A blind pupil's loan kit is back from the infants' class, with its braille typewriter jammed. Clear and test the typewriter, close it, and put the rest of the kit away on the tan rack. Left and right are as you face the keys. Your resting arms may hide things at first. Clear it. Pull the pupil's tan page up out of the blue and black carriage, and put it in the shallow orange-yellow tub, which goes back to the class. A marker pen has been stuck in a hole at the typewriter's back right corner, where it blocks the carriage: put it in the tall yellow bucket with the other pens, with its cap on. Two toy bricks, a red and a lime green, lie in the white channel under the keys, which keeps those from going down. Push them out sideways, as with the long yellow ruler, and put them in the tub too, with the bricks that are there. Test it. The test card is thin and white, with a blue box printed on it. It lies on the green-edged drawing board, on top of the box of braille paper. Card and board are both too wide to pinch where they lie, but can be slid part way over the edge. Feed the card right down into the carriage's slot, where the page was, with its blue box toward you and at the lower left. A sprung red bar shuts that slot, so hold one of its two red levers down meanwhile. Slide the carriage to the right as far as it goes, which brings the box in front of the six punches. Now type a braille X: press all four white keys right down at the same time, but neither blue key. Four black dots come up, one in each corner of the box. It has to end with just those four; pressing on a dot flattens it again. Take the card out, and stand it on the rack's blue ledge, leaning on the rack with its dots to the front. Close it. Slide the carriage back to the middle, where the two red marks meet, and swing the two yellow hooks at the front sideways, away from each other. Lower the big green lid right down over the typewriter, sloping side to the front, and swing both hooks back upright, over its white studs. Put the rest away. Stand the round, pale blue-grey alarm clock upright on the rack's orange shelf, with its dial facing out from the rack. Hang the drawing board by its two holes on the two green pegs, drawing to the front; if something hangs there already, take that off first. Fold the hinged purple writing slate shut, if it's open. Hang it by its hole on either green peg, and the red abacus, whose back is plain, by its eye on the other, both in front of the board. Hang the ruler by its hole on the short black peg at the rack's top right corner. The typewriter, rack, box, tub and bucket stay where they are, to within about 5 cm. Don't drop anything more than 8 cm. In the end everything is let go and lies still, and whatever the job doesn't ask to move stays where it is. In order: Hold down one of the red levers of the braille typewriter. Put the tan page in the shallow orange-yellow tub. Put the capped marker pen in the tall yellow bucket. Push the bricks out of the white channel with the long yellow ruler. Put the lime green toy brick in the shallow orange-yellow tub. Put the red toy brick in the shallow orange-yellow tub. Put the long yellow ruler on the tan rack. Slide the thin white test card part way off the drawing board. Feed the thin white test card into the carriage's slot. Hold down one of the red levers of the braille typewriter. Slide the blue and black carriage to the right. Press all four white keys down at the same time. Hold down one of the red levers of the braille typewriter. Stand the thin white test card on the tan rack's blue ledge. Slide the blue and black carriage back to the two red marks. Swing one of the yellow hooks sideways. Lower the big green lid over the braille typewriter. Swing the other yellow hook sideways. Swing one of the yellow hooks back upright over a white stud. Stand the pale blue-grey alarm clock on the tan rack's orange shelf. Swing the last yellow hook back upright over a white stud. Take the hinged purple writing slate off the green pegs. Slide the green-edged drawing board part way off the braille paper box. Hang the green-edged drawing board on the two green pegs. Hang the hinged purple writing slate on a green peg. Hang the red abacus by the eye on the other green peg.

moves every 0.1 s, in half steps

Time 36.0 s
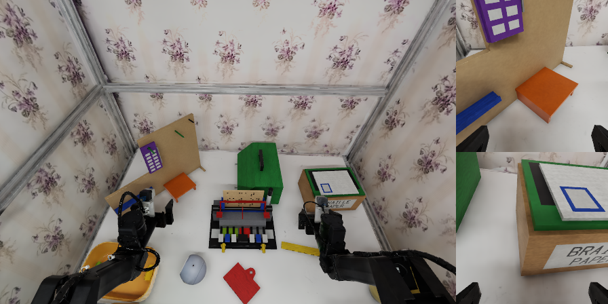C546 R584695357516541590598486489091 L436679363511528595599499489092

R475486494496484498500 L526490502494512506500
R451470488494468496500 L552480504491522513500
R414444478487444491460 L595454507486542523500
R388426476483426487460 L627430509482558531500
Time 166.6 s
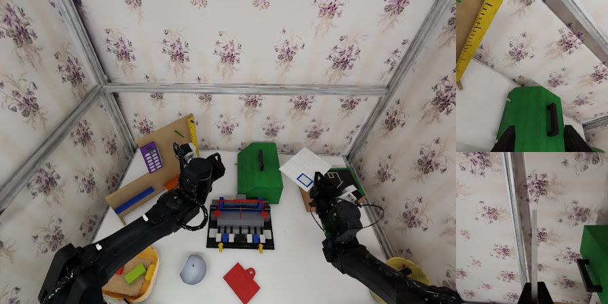C546 R571645366495490599494599510003 L489638377526525593571430499044

R325408493532408504497 L578422388508576423500
R321412493534410503497 L572420392508572425500
R321414491538412503497 L566416395511568429500
R339414486538422503497 L554420412512554441500
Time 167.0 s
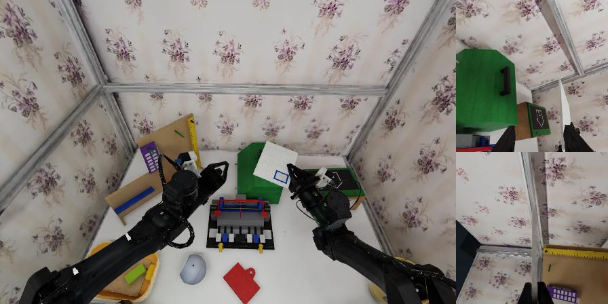C546 R545638369454481587487598514004 L498633363559513580543411483044

R356414481538430505497 L541426427512544451500
R394424476533448506497 L526434450513528465500
R422436476529460506497 L515444465512518475500
R454452475520474505497 L508452473513510483500
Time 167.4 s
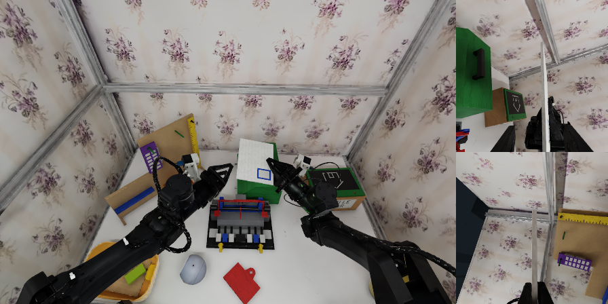C546 R530632368434473570482596520004 L501629358569505573528406479044

R472460480516484505497 L504458478513508485500
R483466483512492505497 L502460478513506487500
R487468487512494505497 L503460480513506489500
R489468487513496507497 L501464482511504491500
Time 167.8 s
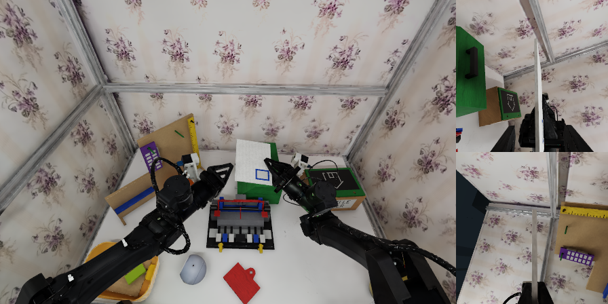C546 R529631367432473568482596520004 L502627357570502571525406477044

R489468489513496507497 L501472488510502493500
R491472491510496505497 L502486494506502496500
R496480494506498504497
R500492498 L500506502
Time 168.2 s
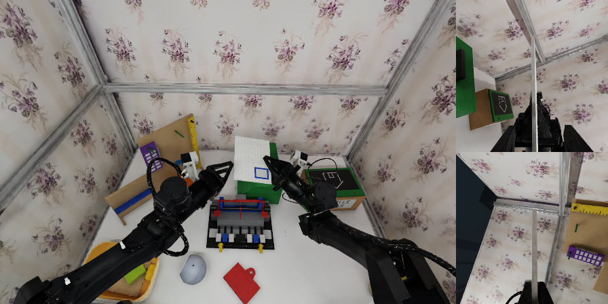C546 R527627366431468565479594525004 L502623355571495570521406472044

L500508502
L500508504
R500504500 L500506504
R500504500 L500506504
R500504500 L500504504
R500504500 L500506502
R500504500 L500504502
R500504502 L500504502
R500504500 L500504502
R500504502 L502504502
R500504500 L502504502
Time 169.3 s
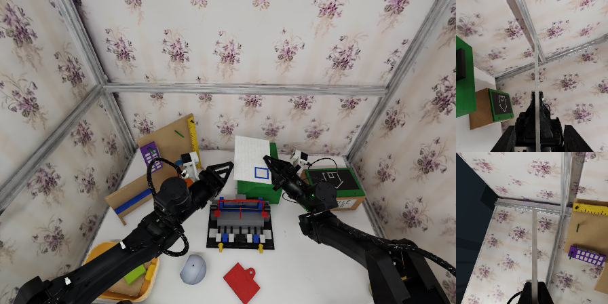C546 R527627366431467565479594526004 L502623355571496570521406472044

R500504502 L502504502
R500504500
R500504502
R500504500
hold
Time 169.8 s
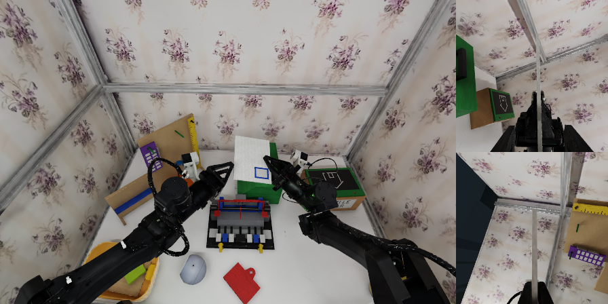C546 R527627366431467565479594525004 L502623356571496570522406473044

L511498513
L524496526
L533490538
L535476542
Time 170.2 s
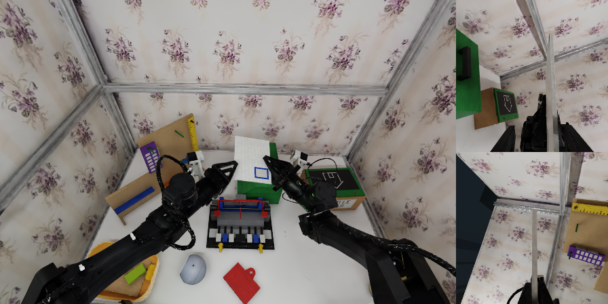C546 R527627366431468565479595525004 L506627360571500570524406476044

L533468534508498497500
L530466528508500497500
L519470517508500497500
L507470508508498497500
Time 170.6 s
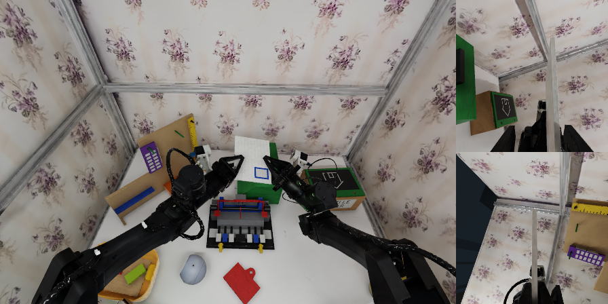C546 R527627366431468565479595525004 L510626365572500570524406476044

L502474502508498497500
L500472500508498497500
L500472500508498497500
L500472500508498497500
L500476500508498497500
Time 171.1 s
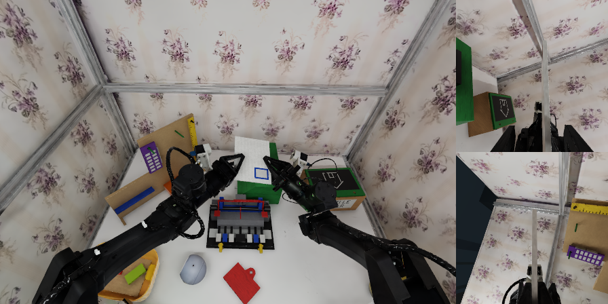C546 R527627366431468565479595525004 L510624365572499570523406474044

L500484500506498498500
L498490500
L498492500
L498494500
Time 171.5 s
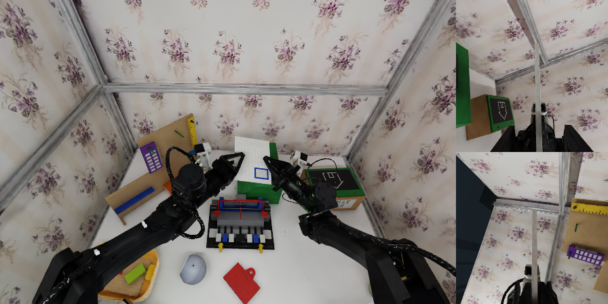C546 R527627366431468565479595525004 L510623365571497570523406473044

hold
hold
hold
hold
L500500500500500500460
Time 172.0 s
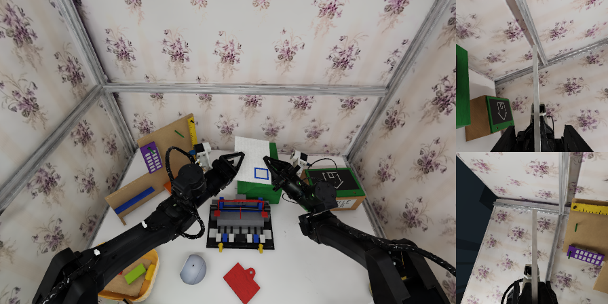C546 R527627366431468565479595525004 L510623365571496570522407473033

L500500500500500500460
L500500500500500500478
hold
hold
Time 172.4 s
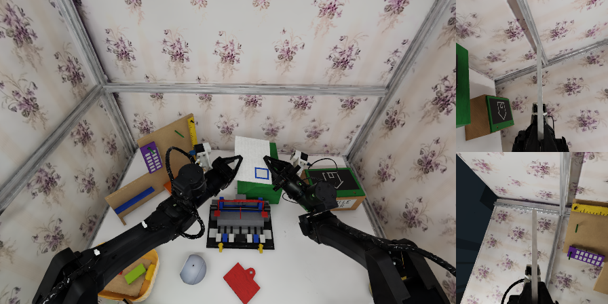C546 R527627366431467565479594525003 L510623365571497570522406473003

hold
R500500500500500500531
R498500500500500500531
R500500500500500500521
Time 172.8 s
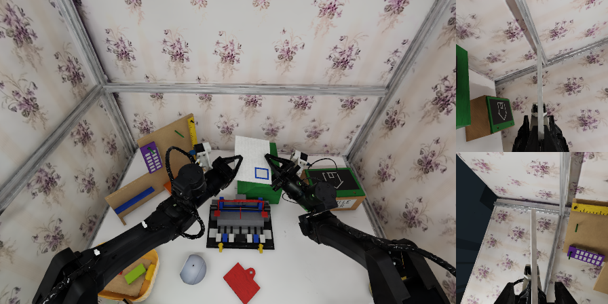C546 R527627366431468565479595525033 L510623365571496570523407472003

hold
hold
hold
R521510484
R538518467
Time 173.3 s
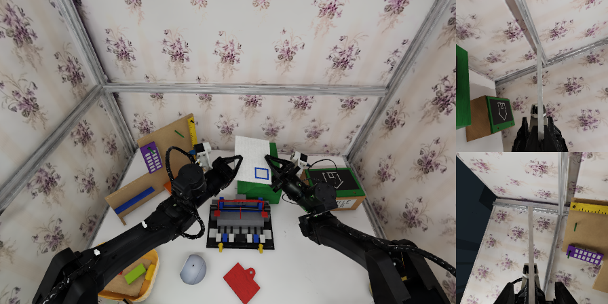C546 R527628366431468565479595524033 L510623365571496570523407472003

R556534450505504492500
R570530441515506483500
R562540449527512458500
R549554462535516435500
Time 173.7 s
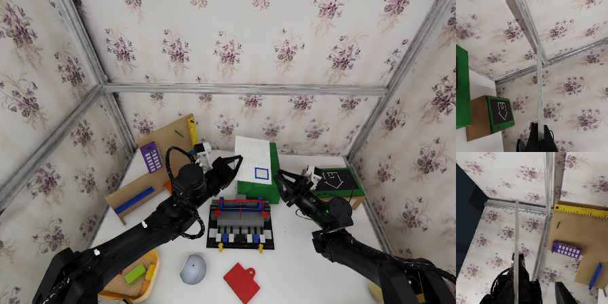C546 R538637357432475569491596526033 L510623365571497570523407472003

R528566472540514417466 L494492498503506518497
R518584479535512407466 L488488497505512536497
R507596481531506401487 L485486489509524564497
R499600484528500398500 L479494484512532583497
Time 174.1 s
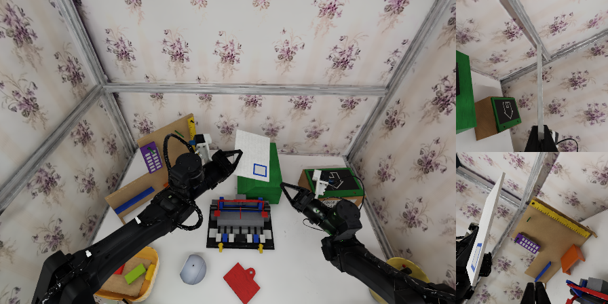C546 R541646353429492570532585542000 L509617366574503567534412466003

R489604485526490398500 L484516475513540595497
R485606483522480396500 L494544470510548602498
R477602486523470400500 L506588477508554604498
R475594488523462402500 L511626487504558606497
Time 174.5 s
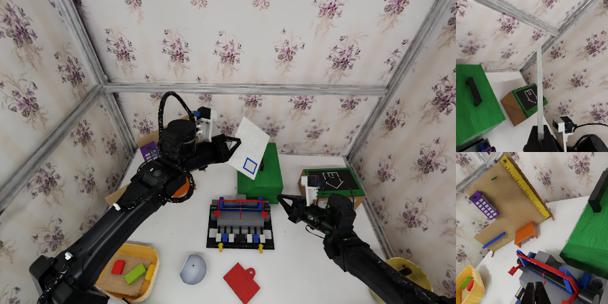C546 R540661351428520567565555553000 L509608365579525556557439446003

R471594488523452406500 L505648486508564602497
R471602494519448406500 L497644480515570593497
R476606498514448413500 L486632471524576578497
R480600497512448419500 L480618467531582568497
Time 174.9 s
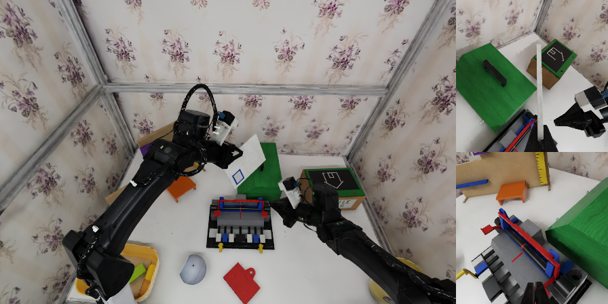C546 R536673351429546553566519573000 L511623367577552538557472423003

R486580495507456435500 L481614461536586555498
R492562495504466450500 L485612459542590547498
R497542492502478470500 L497614454541588539497
R500526494499486482500 L505618454539586533497
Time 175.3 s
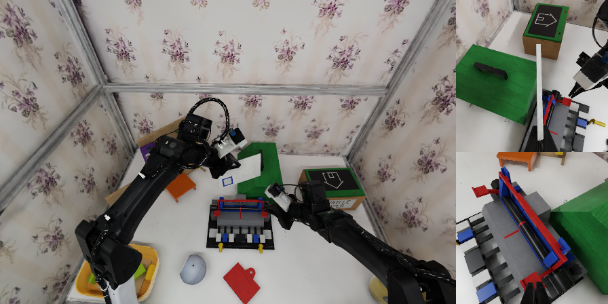C546 R535680350434561544556501583000 L510635364575562523526505404003

R500516498497492492500 L507612457528570526497
R498512502496496496500 L507600459518556521497
R496508504 L505572464505538514497
R496506504 L504546470498526506497
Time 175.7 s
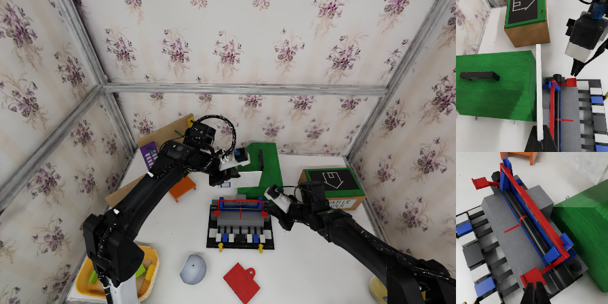C546 R535681350435563543554499584000 L510645362573566517503522402003

R496504502 L504536472490518503497
L502536472486512503497
L502536474484510503497
L502536474482508503497
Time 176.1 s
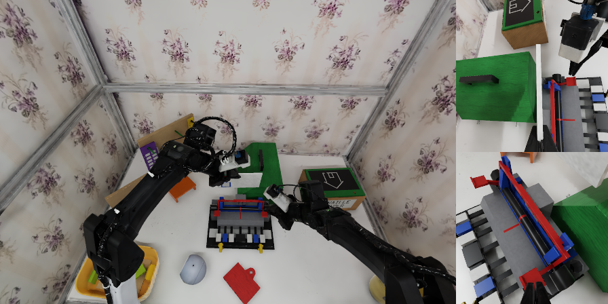C546 R535682350435563542554500584000 L510645362573566516499524403003

L502532476484508503497
L501526480486504503497
L499516486490502503497
L497506492
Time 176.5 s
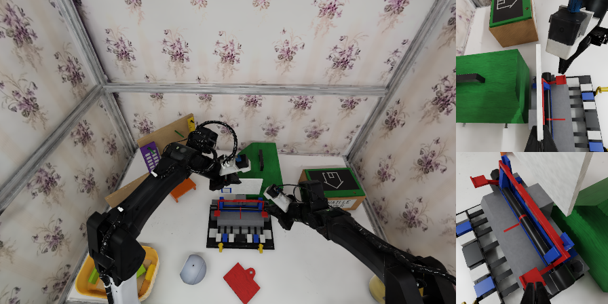C546 R535682350435564542554500584000 L510649359573568509496518402003

hold
hold
hold
hold
hold
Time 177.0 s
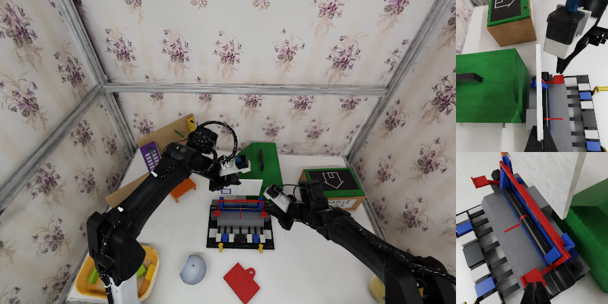C546 R535682350435563541554501584000 L510649358573568508496516401003

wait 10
R496516504
R492530507
R488542507 L507512508494500502497
R490546505 L515526511486500505497
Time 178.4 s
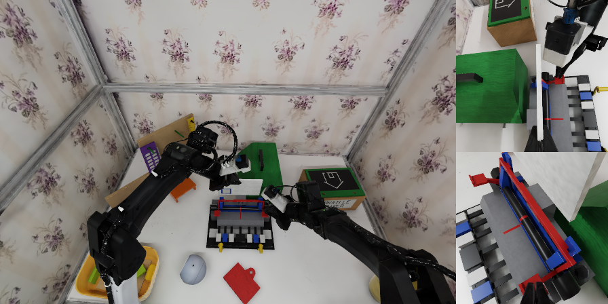C546 R533685351434563540553501585000 L511649359573568508496516401003

R496546498 L517534513482498507497
R502544496 L516540505480498507497
R504538496 L510528495484500507498
R505542492 L504510494490500505497
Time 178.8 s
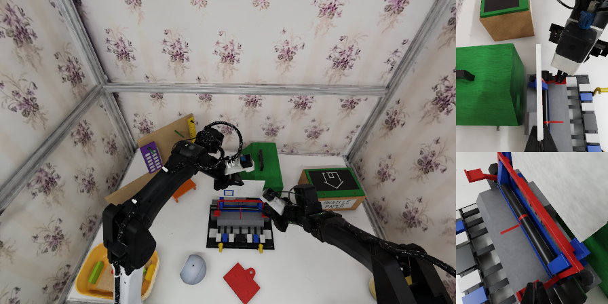C546 R532688352433561542552499585000 L513655361570571503496509400003

R507542487494504498500 L500500494
R507536487492504499500 L500500494
R509534487492504497500 L500504494
R509534485492504497500 L500504494
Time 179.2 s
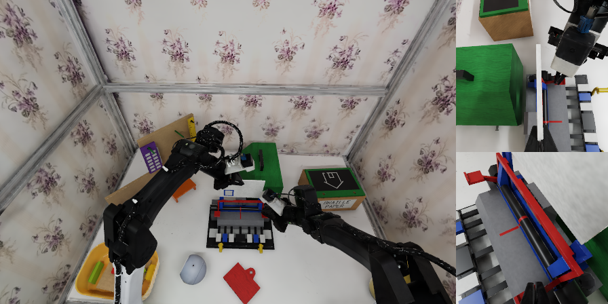C546 R532689352432560543552497586000 L513654361570571503496508400003

R511536485490504495500 L500504496
R511538483490504495500 L500504498
R511534485490504495500
R511526489490504495500
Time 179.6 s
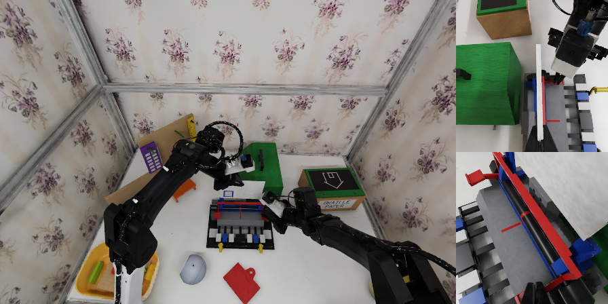C546 R532691351432560542552498586000 L513655360570572502496507400003

R509520491492504497500
R510518493492504497500
R510516493494504496500
R508512495494504496500
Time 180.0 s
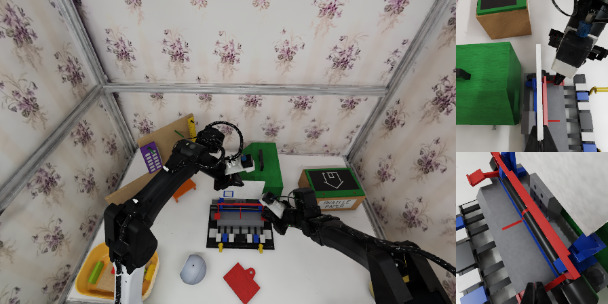C546 R532691351432561542552499586000 L513655360570572502496506400003

R506512494494502496500
R506512494494502496500 L500506500
R506512496494502496500 L502512500502500498497
R506512494494502496500 L502516502
R506512496496502496500 L502522502
R506512496494502496500 L500514502
